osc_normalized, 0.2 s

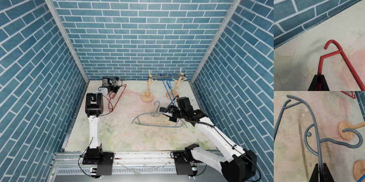R 248 -148 187, 42 53 -73, 91 -21 37, 6. L 614 222 53, 63 -50 -59, -62 -79 0, 7. Camera -124 65 892, 63 -2 -77, -2 -100 2

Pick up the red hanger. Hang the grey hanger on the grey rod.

[0.059, -0.097, 0.115, -0.136, -0.147, -0.111, 1.00, -0.006, 0.000, -0.011, 0.000, -0.001, -0.005, 1.00]
